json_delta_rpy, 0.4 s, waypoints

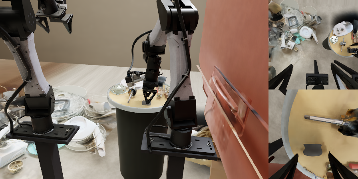R 302 -103 25, -2 13 -99, 100 8 -1, 75. L 272 276 321, 50 2 -86, 1 -100 -2, 92. Camera -515 -166 404, 91 14 -38, 15 -99 0

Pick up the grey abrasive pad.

{"right": {"position": {"x": -2.8, "y": -2.3, "z": -16.8}, "rotation": {"roll": -0.1, "pitch": 0.6, "yaw": -2.0}, "grip": 0.81}}
